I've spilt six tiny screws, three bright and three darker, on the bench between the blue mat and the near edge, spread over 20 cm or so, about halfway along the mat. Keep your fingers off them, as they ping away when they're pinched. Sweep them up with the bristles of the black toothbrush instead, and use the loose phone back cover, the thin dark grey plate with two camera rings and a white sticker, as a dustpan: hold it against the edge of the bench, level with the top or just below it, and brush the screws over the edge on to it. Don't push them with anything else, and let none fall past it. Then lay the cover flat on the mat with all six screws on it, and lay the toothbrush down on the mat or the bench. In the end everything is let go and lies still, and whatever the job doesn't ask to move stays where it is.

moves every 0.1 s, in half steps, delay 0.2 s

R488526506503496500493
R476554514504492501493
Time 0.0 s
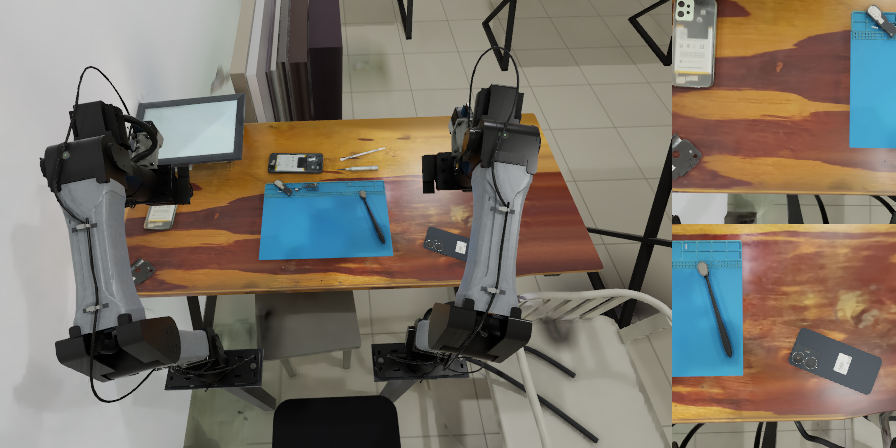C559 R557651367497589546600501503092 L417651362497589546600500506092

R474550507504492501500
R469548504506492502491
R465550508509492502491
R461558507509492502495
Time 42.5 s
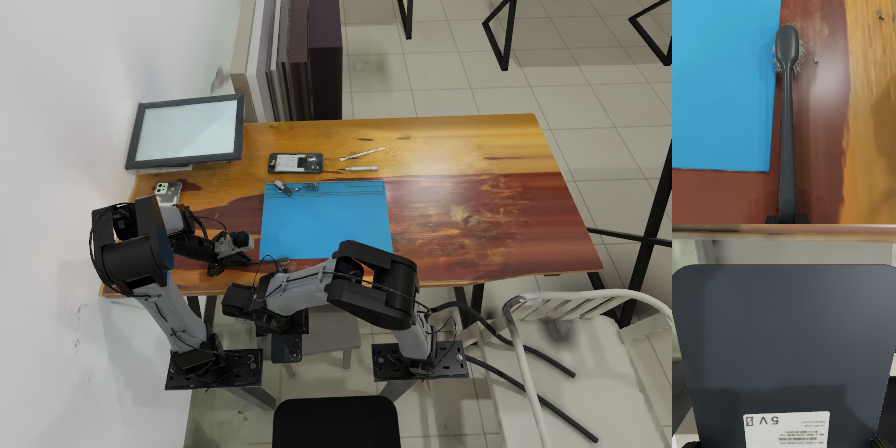C559 R470731319498599513600501506073 L443725359571570507509502400009

L498506496
L499506494
L499506494
R501500506 L494508495
R500500513500502500500 L489512494
R499500517 L488512493498508503500
R498500519 L489512491498514503500
R496500512 L490512474500516503500
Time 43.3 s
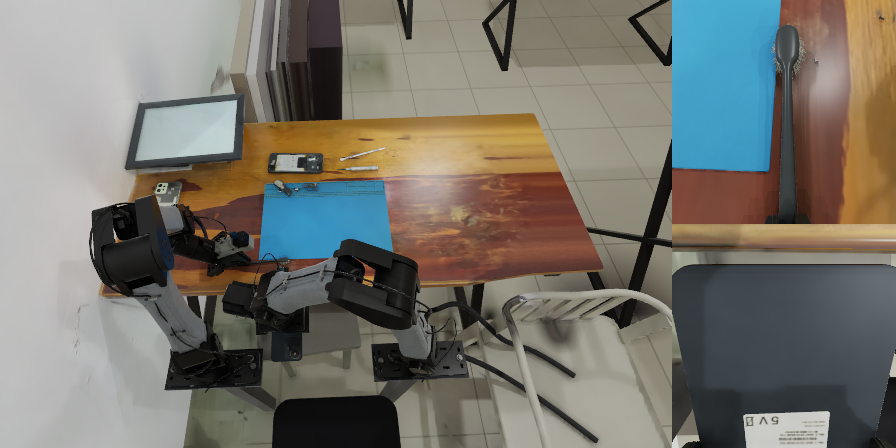C559 R470730321499599513600501504073 L443725359571570507508501400009

R494498511 L489512456502514504500
R494498511 L491514434501506506500
R494498511 L493514415498500506500
R500500500500500500500 L500500500500500500500
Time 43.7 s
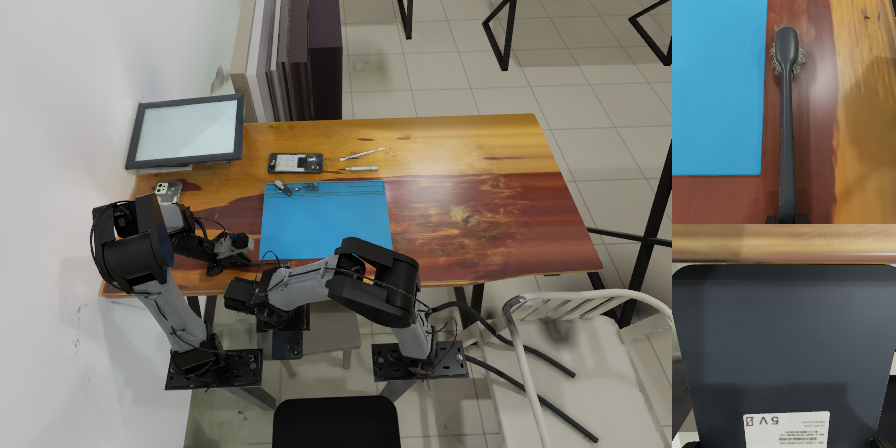C559 R471730321499599511600501505073 L443725357573569504503503400009

L500500500500500500500
L494502521
L493500515
L493500515
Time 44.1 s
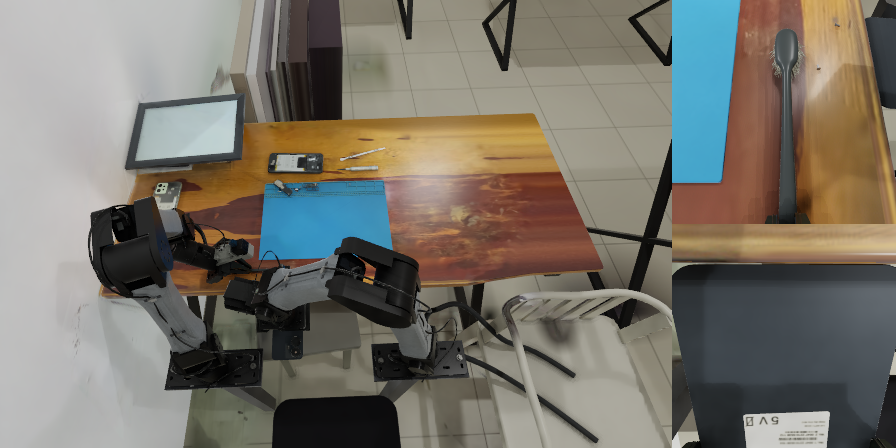C559 R471730321499599511600501505073 L444725354573568503504500400009

L493500515506500502514
L493500515506500502512
L494498513504500501507
L493498515
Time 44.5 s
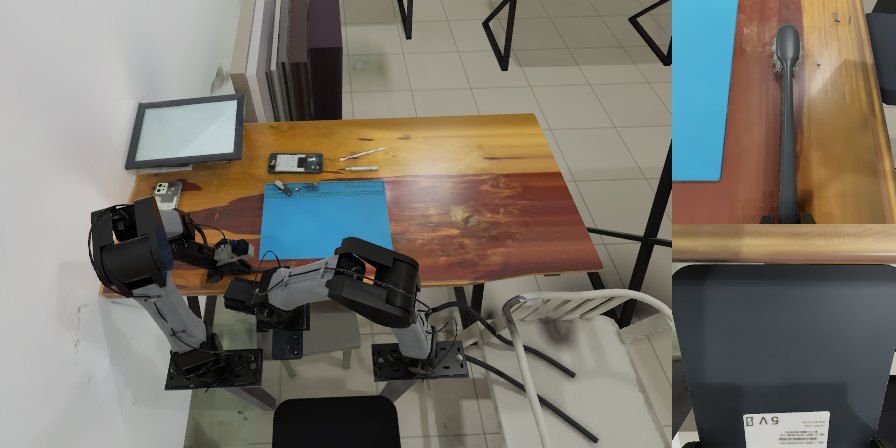C559 R471730321499599511600501505073 L444725354573568503504500400020

L493498515506500499500
L493498515507500501500
L494494513506498502500
L493492512506498505500
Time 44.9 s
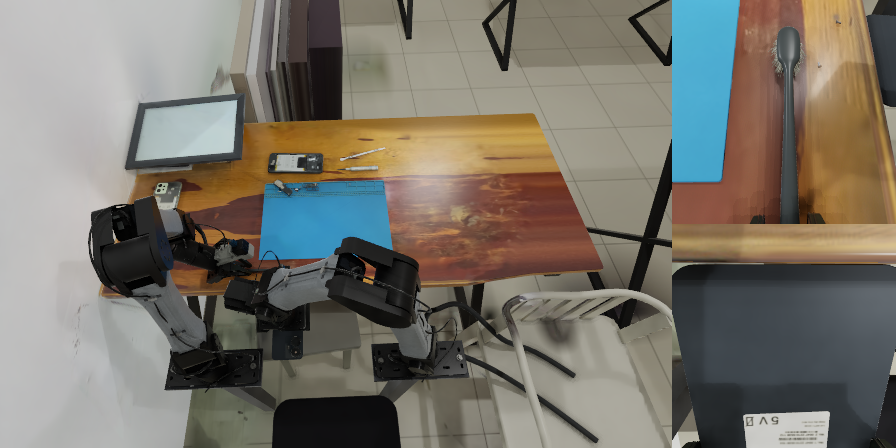C559 R471730321499599511600501505073 L444725354573568503504500400020

L493492512506498505500
L493492512506498505500
L493492512508500506500
L493492512508500506500
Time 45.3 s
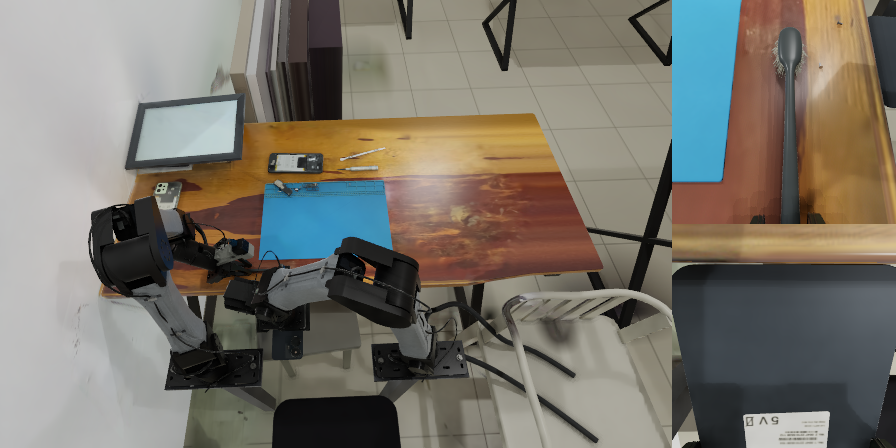C559 R471730321499599511600501505073 L444725354573568503504499400020

L493492512508500506500
L493492512508500506500
L493492512509500505500
L493492512509500505500
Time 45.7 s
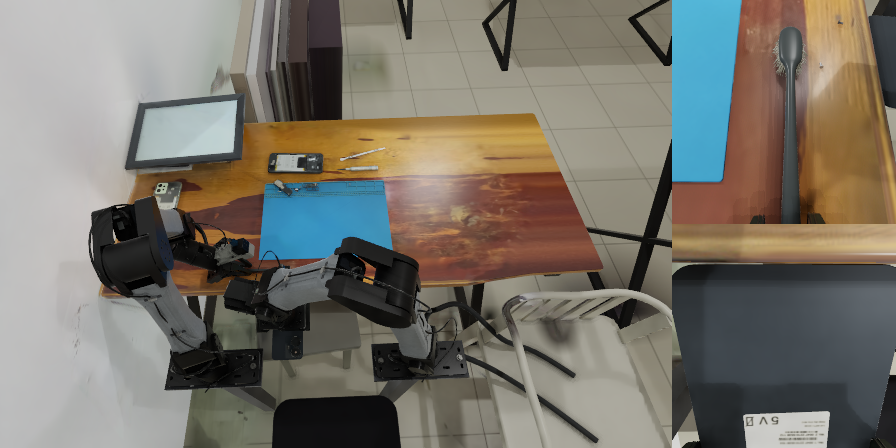C559 R471730321499599511600501505073 L444725354573569503504499400020

L493492512508500503500
L493492512508500503500
L493492512508500503500
L493492512508500503500
L494492511506500502500
L497492508
L498492506
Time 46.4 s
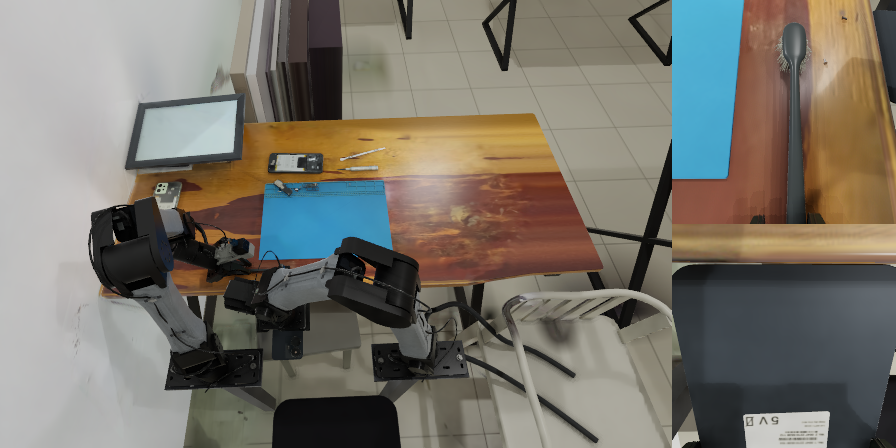C559 R471730321499599511600501505073 L443725355571570504504501400020

L498494506
L498494506
L501494506
L502494504
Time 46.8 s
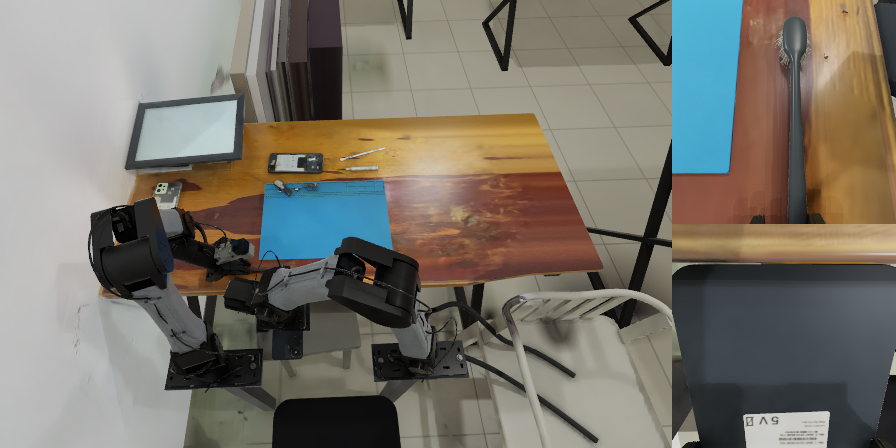C559 R471730321499599511600501505073 L443725355570571504504502400020

L503494505
L503494505
L503496502
L504496501
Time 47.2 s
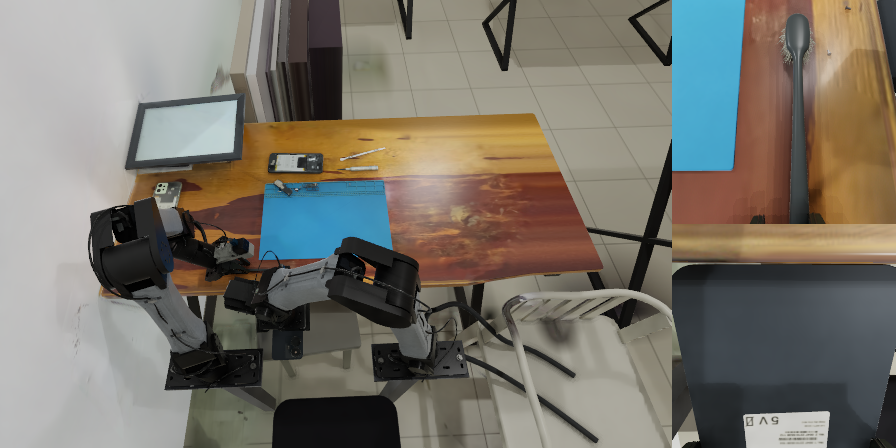C559 R471730321499599511600501505073 L442725355570571504503502400020

L504496501
L504496501
L504496501
L504496501
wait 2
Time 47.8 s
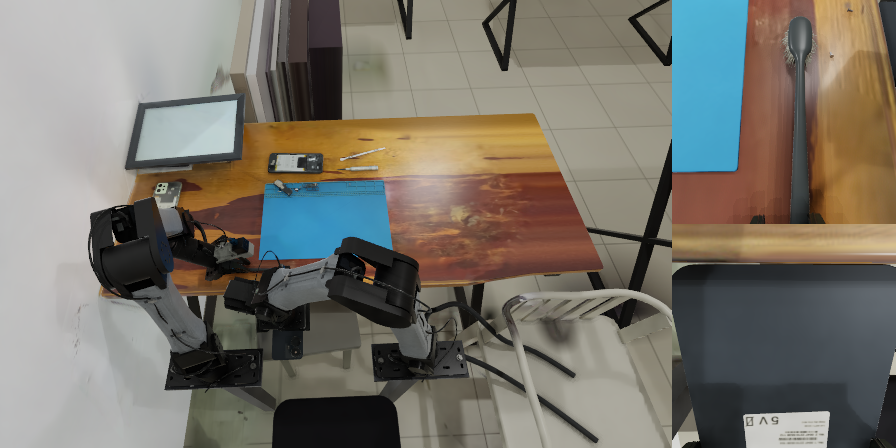C559 R471730321499599511600501505073 L443725356571571504504503400020

hold
hold
L498500499500500500494
L498500499500500500494
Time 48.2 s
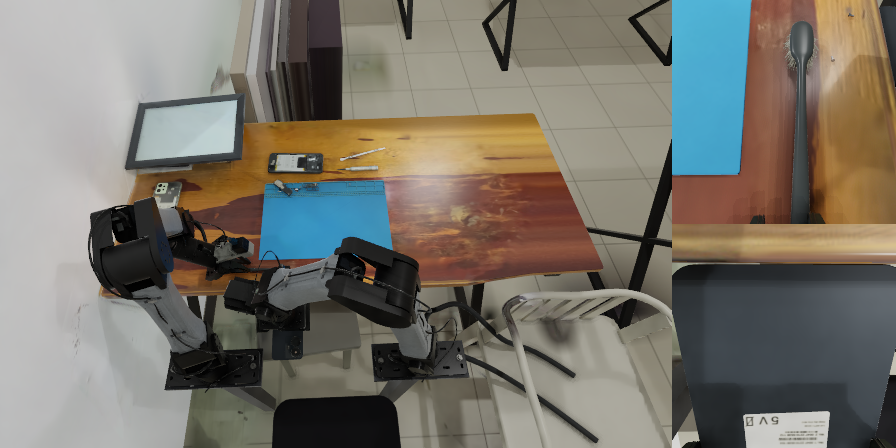C559 R471730321499599511600501505073 L443724356571570505504503400020

L501500498499500502490
L501500498499500502492
L500502497499500502494
L500502497499500502495
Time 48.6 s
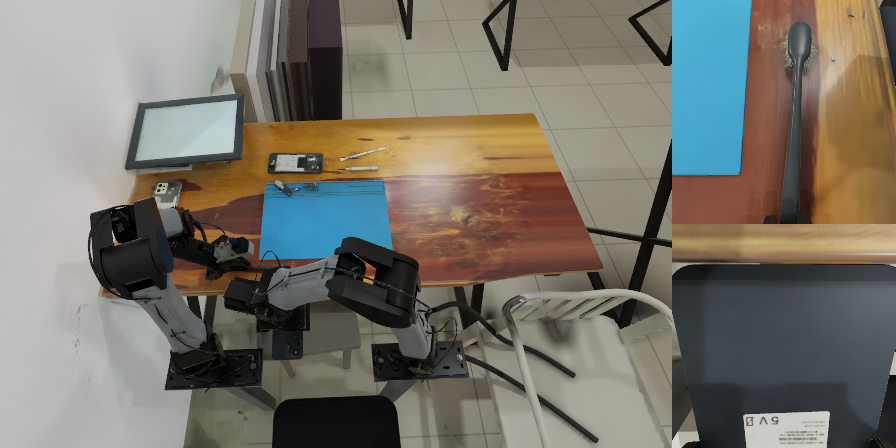C559 R471730321499599511600501505073 L443724356571570505504504400009

L500502497499500502495
L500502497499500502495
L500504497499500502504
L500504497
L498492496
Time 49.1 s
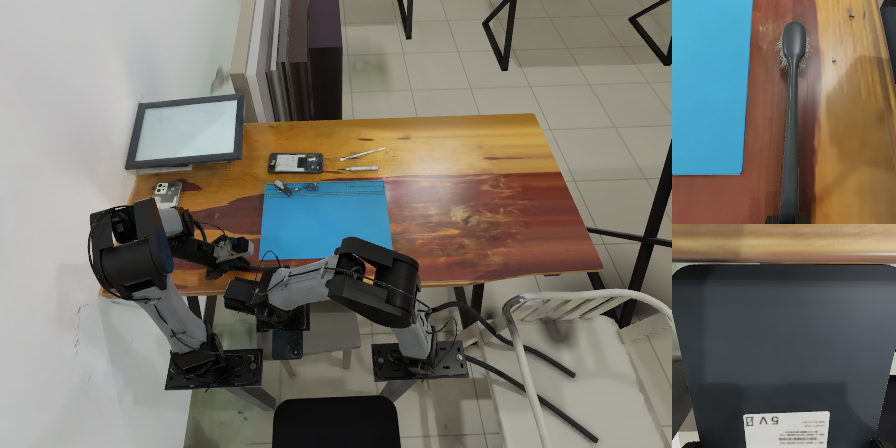C559 R471730321499599511600501505073 L443724356571570505504504400009

L497482495
L492480491496500502500
L488484493
L484488495499504504500
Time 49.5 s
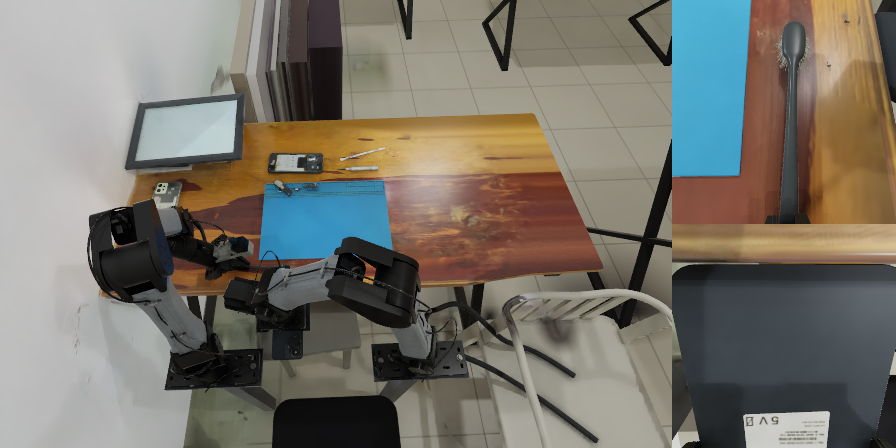C559 R471730321499599511600501505073 L443722355571570504504502400009

L478490498501504506500
L477490500503504505500
L482492504503504505500
L486494504
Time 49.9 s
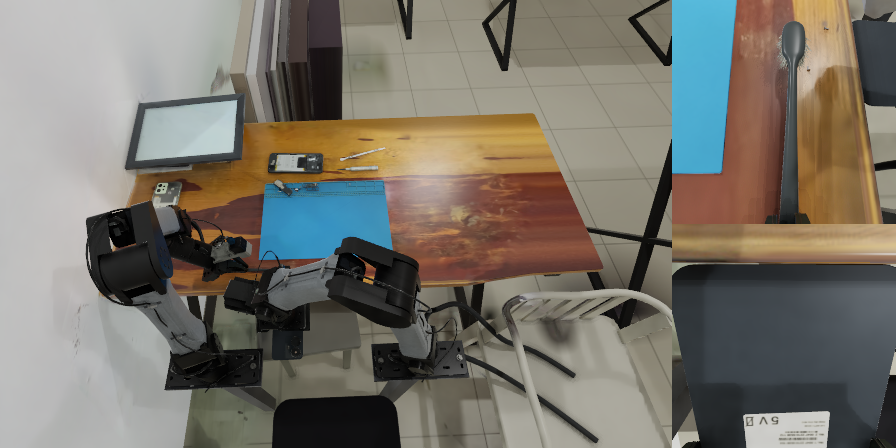C559 R471730321499599511600501505073 L442721353571571501503499400009

L489496507
L491496505
L492496507
L492494507
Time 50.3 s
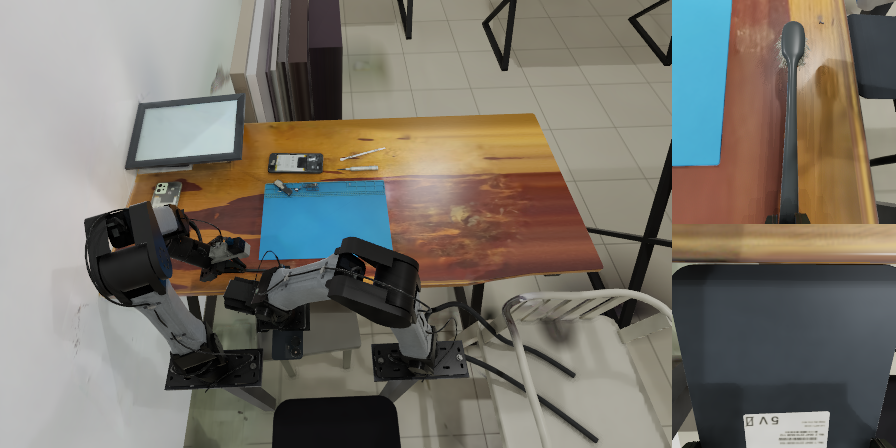C559 R471730321499599511600501505073 L441721352570571501502499400009

L492496507
L495498503
hold
hold
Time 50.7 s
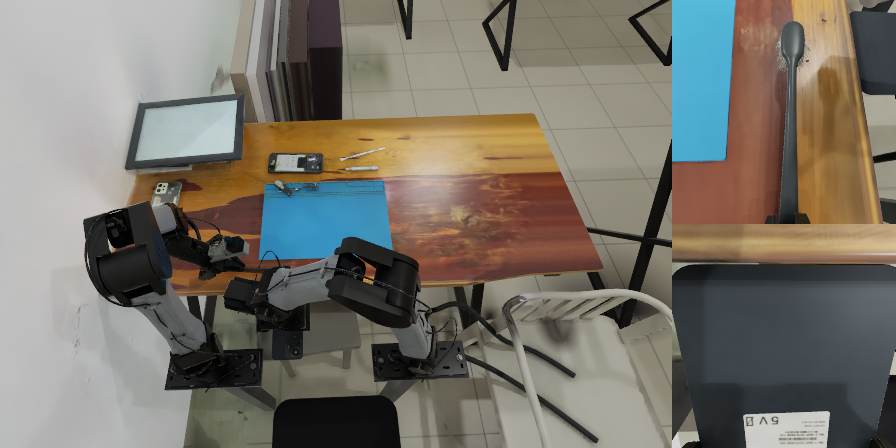C559 R471730321499599511600501505073 L440720353569572501501501400009

hold
L500508503500500497500
L502514507
L504520508499500494500
L505522507499500494500
L508522503497500495500
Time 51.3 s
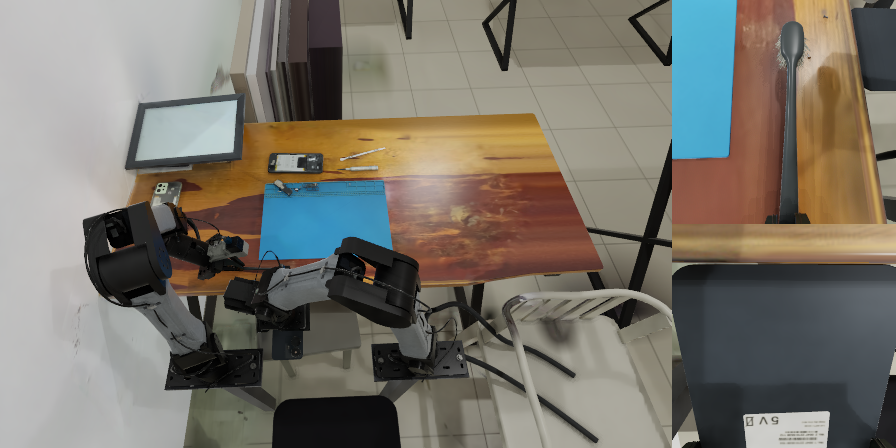C559 R471730321499599511600501505073 L440721354569572502501502400009

L507522501497498495500
L508518499497498495514
L510514497495498493510
L509512495495498493505
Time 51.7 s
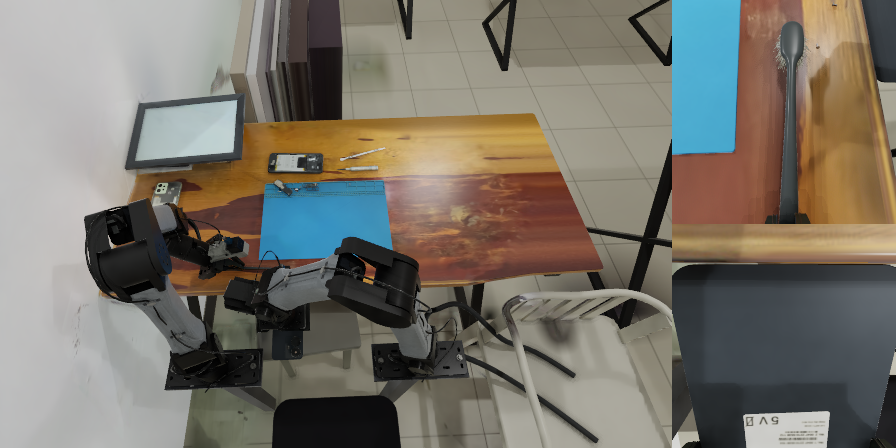C559 R471730321499599511600501505073 L439722355569573503501503400013

L509512495495498493500
L509512495495498493500
L509512495495500493500
L509510495495500493500
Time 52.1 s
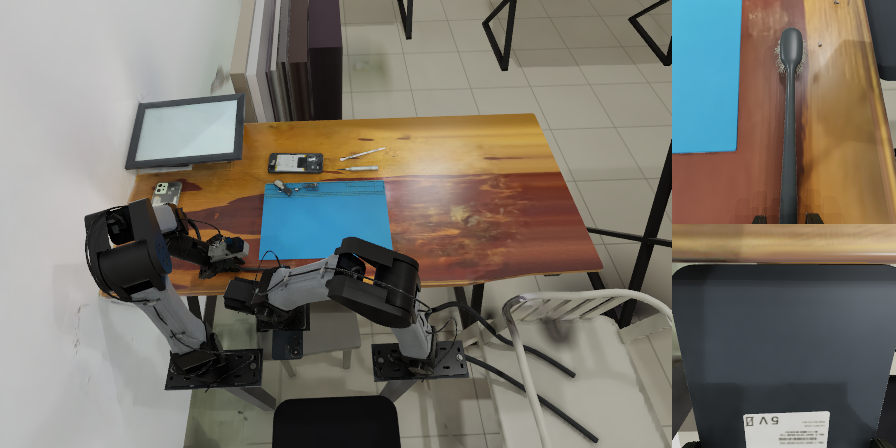C559 R471730321499599511600501505073 L440723355569572503501503400019

L512506494
L515502497500504497500
L512502494
L511502493
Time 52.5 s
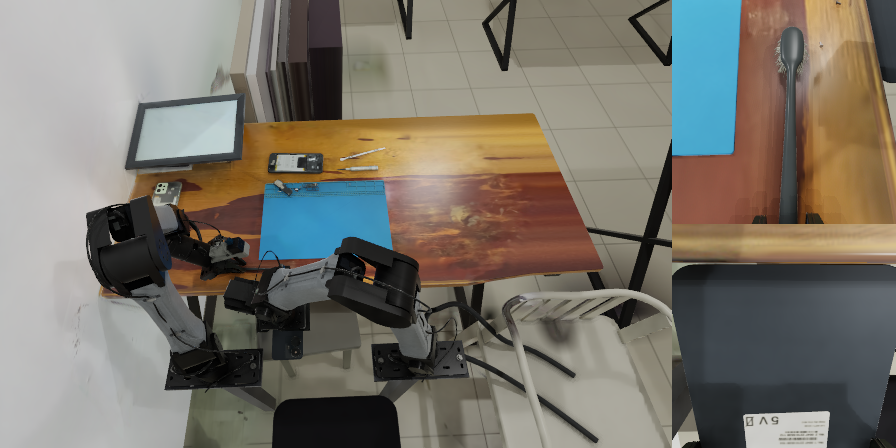C559 R471730321499599511600501505073 L440724355571571502501502400019

L511502493
L509502492
L509502492
L508502493
L508502493
L504502495
L504502495
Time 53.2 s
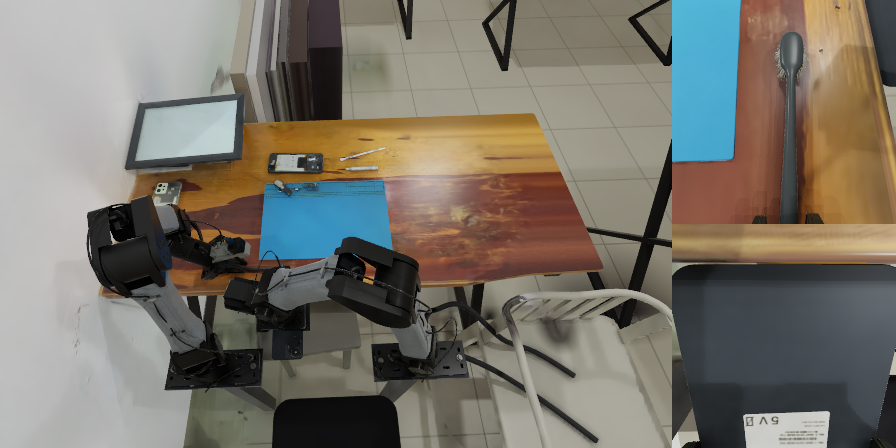C559 R471730321499599511600501505073 L441724355571571501500502400019

hold
hold
hold
hold
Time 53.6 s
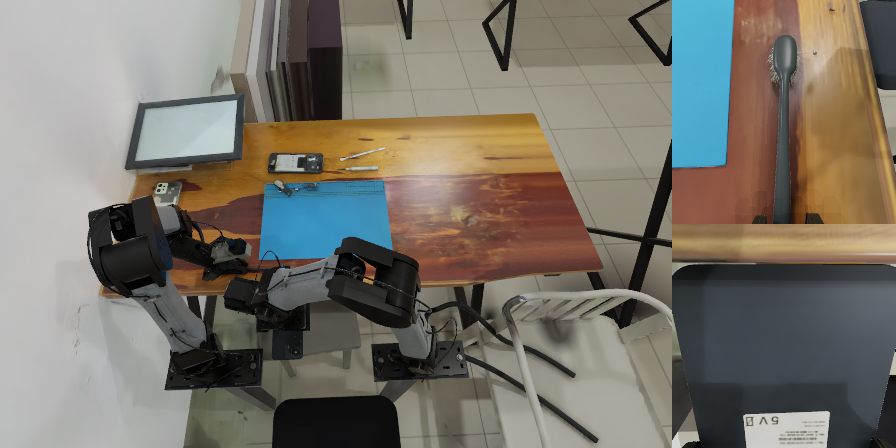C559 R471730321499599511600501505073 L441724354571570501500501400019

L499500502500500500494
L499500502500500500494
L499500502500500500491
L499500502500500500492
L499500502500500500495
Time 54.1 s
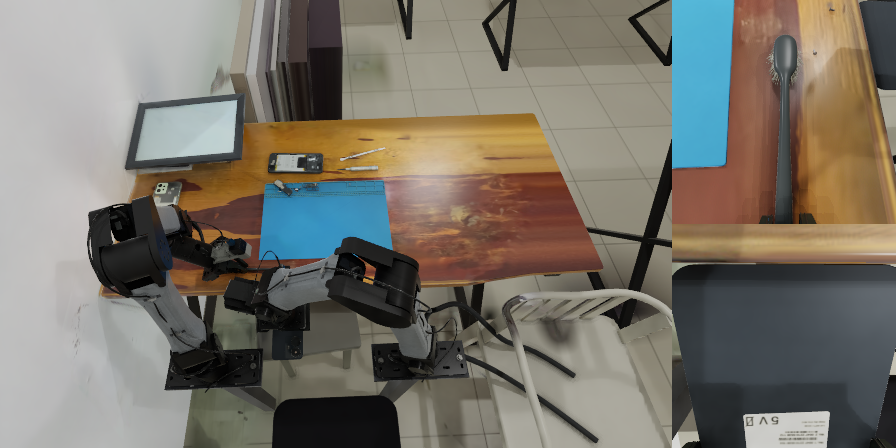C559 R471730321499599511600501505073 L441724354571570501500501400008

L499500502500500500495
L499500502500500500495
L499500502500500500495
L499500502500500500504
hold
R499498502 L504508501499500502500
R497498500500502500500 L509518502499500504500
R496498505 L509516492
R495498509 L506516479496502505500
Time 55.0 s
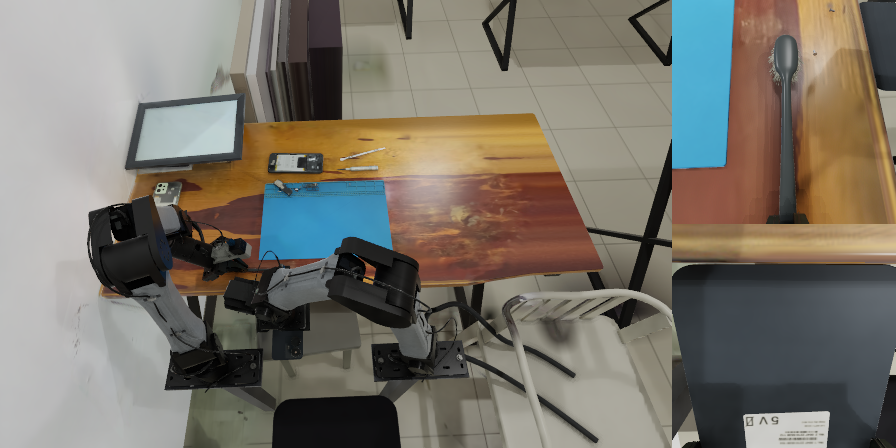C559 R471730321499599511600501505073 L442724355571570501500502400008

R495498509 L503516454493500505500
R497498508 L502518433492498507500
R497498508 L498518415491496508500
R497498508 L495518409491494511500
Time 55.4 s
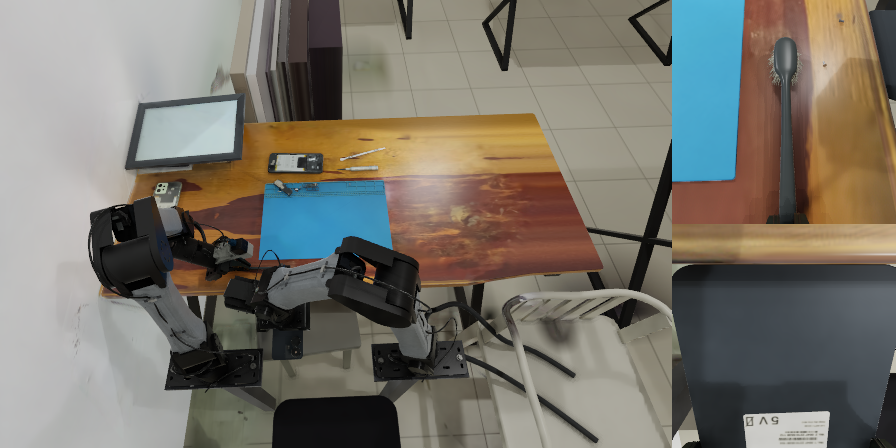C559 R471730321499599511600501504073 L444724353574568504502504400008

R497498508 L488518409494488513500
R497498508 L486518408496484515500
R497500508 L485516435493490515500
R497500508 L484512465493498515500
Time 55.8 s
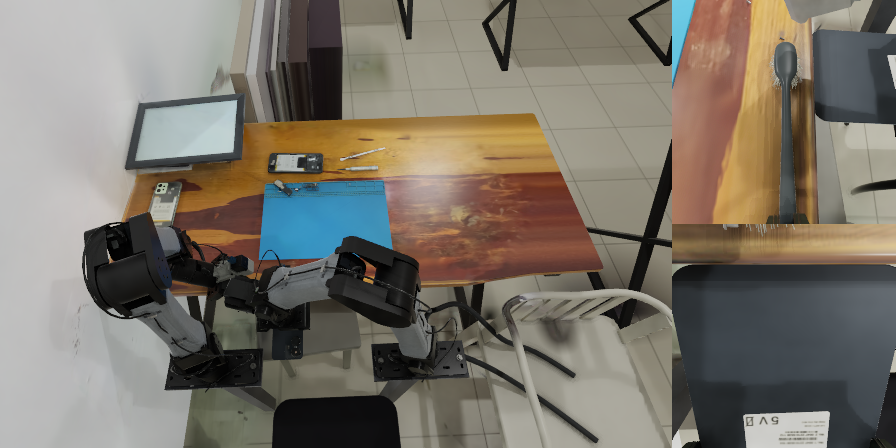C559 R471730321499599510600501504073 L446724340574566509510502401008

R497500508 L483488492496504515500
R498500506 L484464498497506513500
R499500507 L481460531504510514500
R499500507 L479466562510514513500
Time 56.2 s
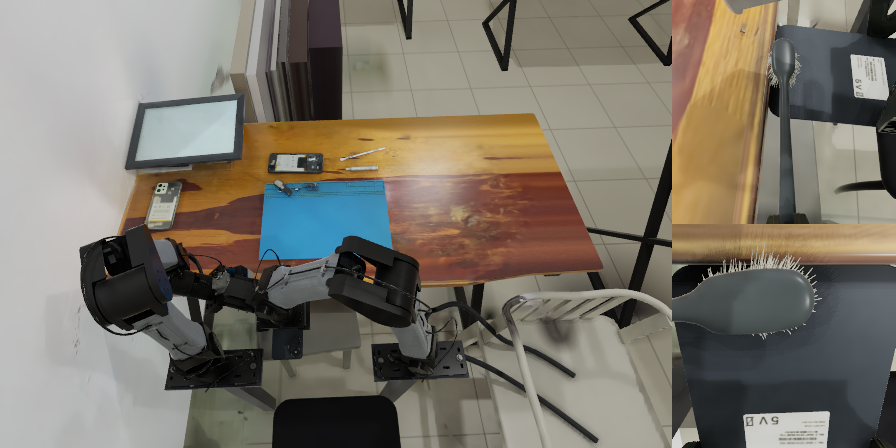C559 R471730321499600510600501504073 L446723335573568505511496401008

R499500507 L503484564507516511500
R501502506 L526498554502514507500
R501502506 L538506548499508504500
R501502506 L540504552498504503500
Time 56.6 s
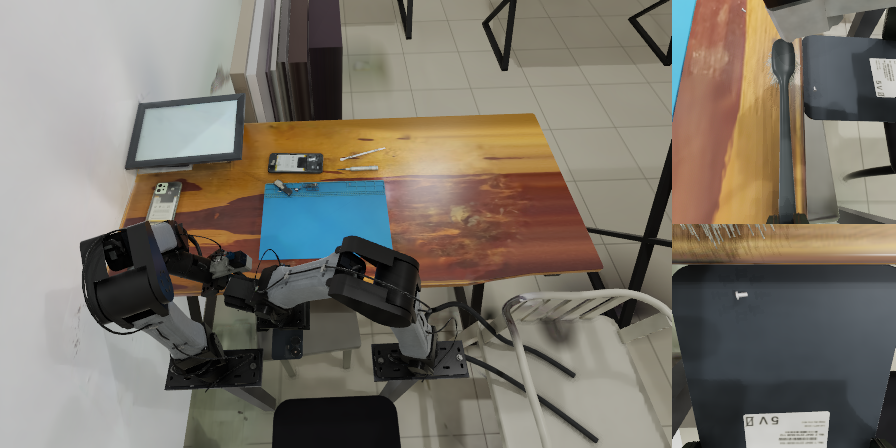C559 R471730321499600510600501504073 L446719344571571502501501400008

R501502506 L526504538
R501502506 L513506523
R501502506 L502514514
R501502506 L501518511
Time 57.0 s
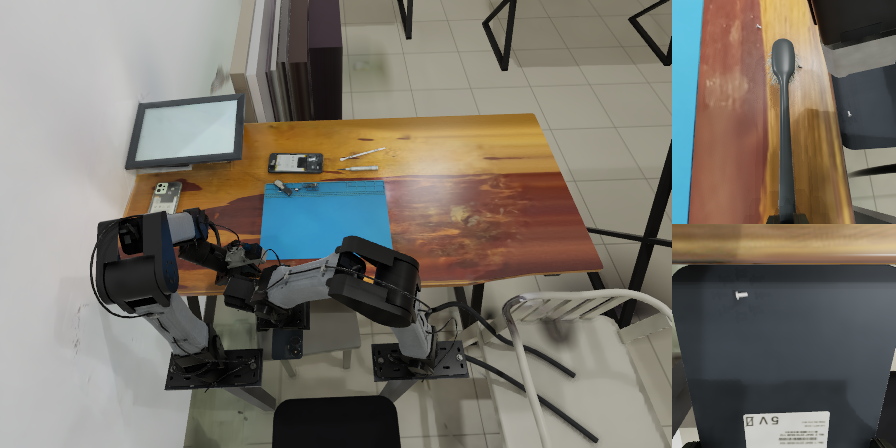C559 R471730321499600510600501504073 L451722349570572498498499400008

R501500506 L502522504
R501500506 L503522500
R499500504 L500520487
R501502506 L499516476496500505500
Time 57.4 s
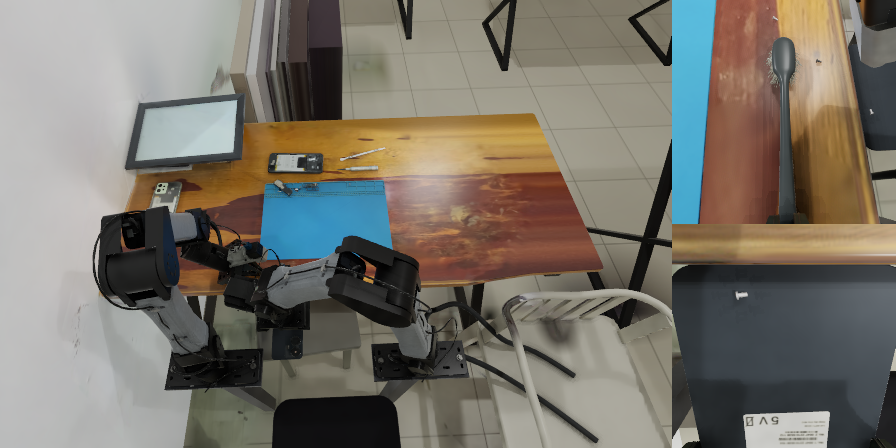C559 R471730321499600510600501504073 L452724352571570501500501400008

R501500506 L497516452495500506500
R501500506 L496518431494500508500
R501500506 L494518414494502511500
R501500506 L491518414496502512500
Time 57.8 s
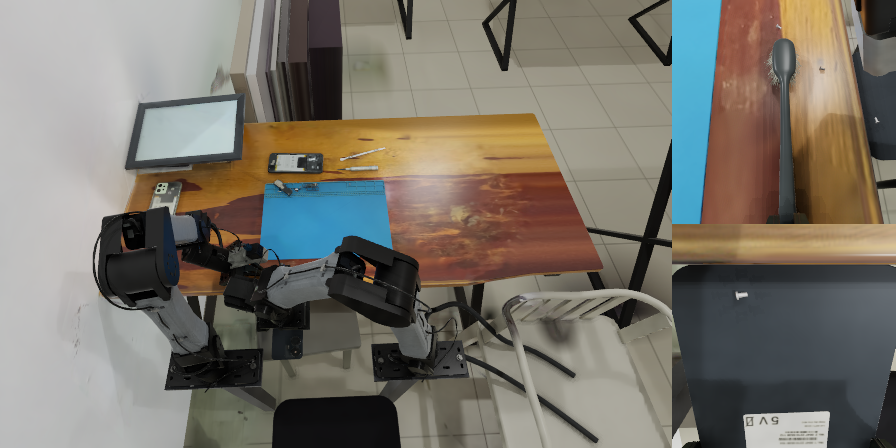C559 R471730321499600510600501504073 L453724349573568502500502400008

R501500506 L486514443497502513500
R501500506 L484512472497502513500
R499500504 L483490489497502513500
R501500506 L482466494497502513500
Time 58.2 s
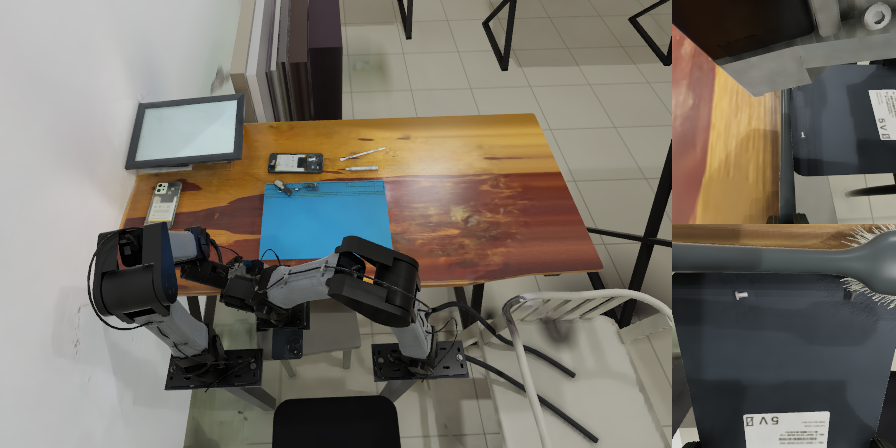C559 R471730321499600510600501504073 L454724341574567501500502400008

R502502494506500499500 L481462524504502514500
R504504482508500499500 L481464556514500511500
R510506475508500499500 L501480570511500509500
R517506465 L521490573503498505500
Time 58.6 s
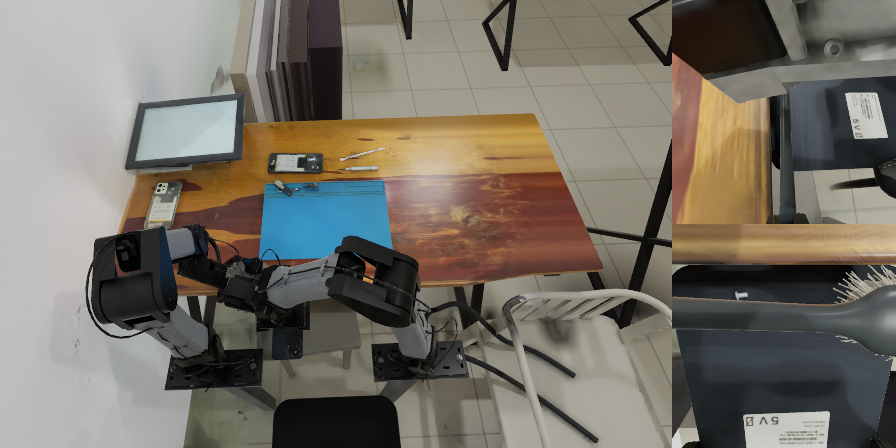C559 R471730321499599511600500504073 L453720342572570499499499400008

R522508466 L522498553
R542514469 L527496557498494503500
R560520469493500499500 L532494566
R559516467491500498500 L527492559
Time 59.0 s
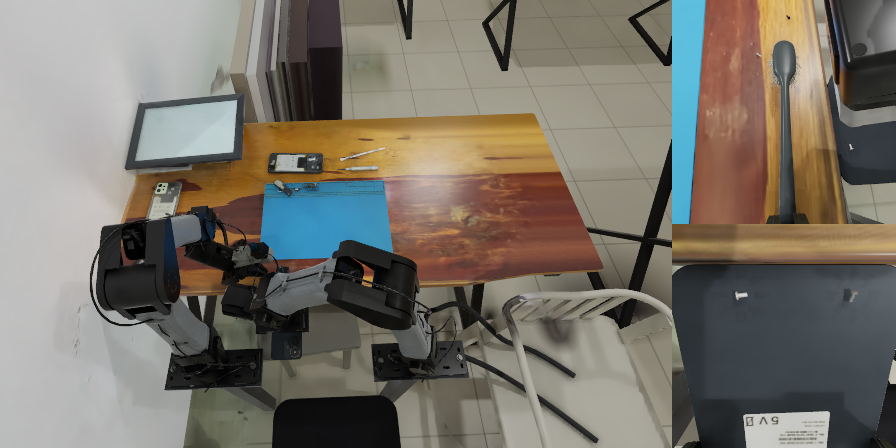C559 R470731321499598518600501504073 L456720350570571498498500400008

R563510466487500497500 L514492534497494500500
R562506467484500500500 L503492515
R556506465484498500500 L502490514
R553506465484498500500 L502490514
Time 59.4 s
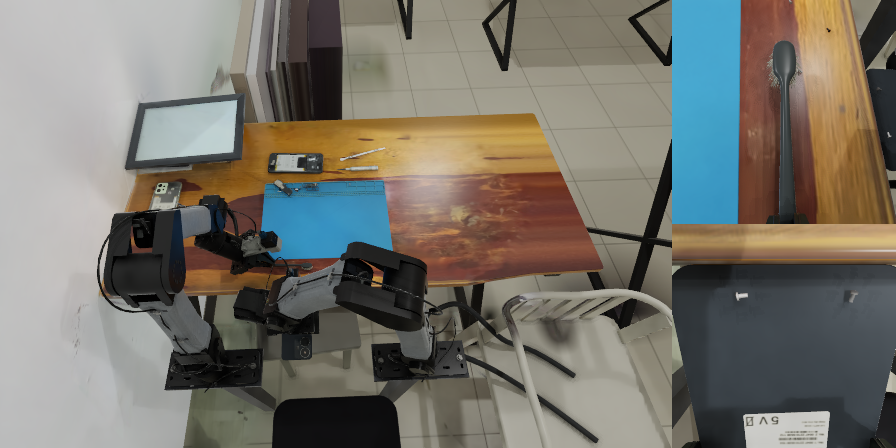C559 R478732321500598520600500504073 L459720356570572498499498400008

R550508466484498500500 L502490514
R550508466484498500500 L503492510
R546508465484498500500 L501494506
R537508466484498500500 L501494506
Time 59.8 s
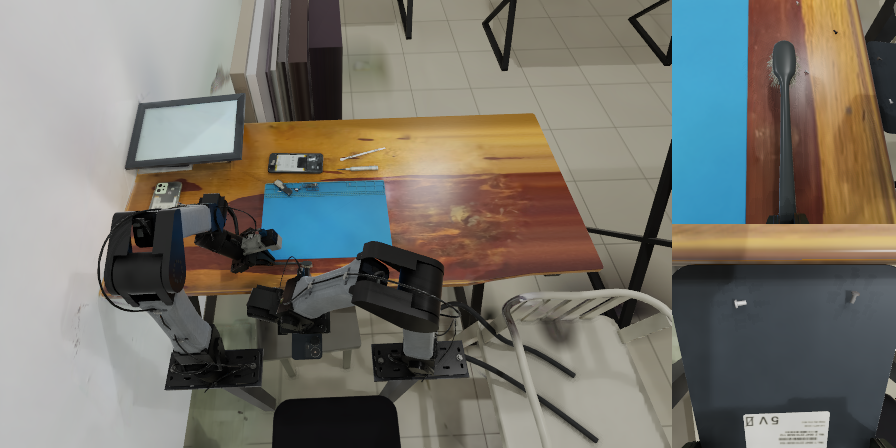C559 R483732321499598520600500504073 L459720357570572499500498400008

R526506470484498500500 L500496503
R517502472484498500500 L500496503
R514498476484498500500
R510496480486498499500
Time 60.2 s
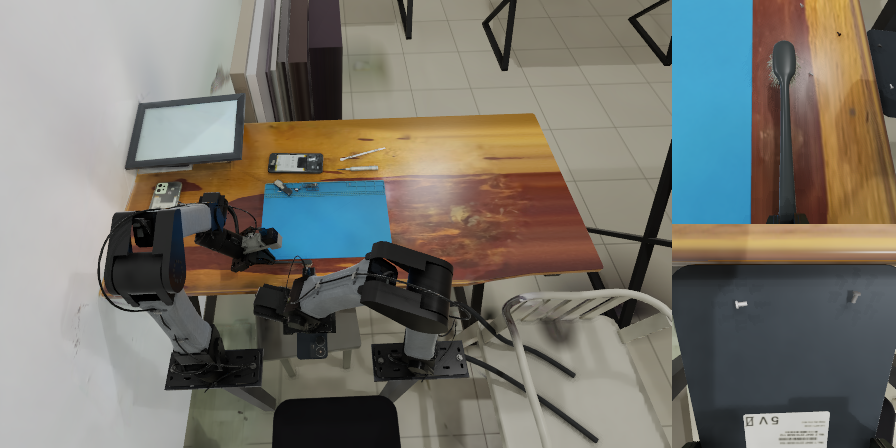C559 R485732322499598520600500504073 L460719357570572499500499400008

R506494482486500502500
R505494481489500501500
R505496481490500503500
R504496482490500503500
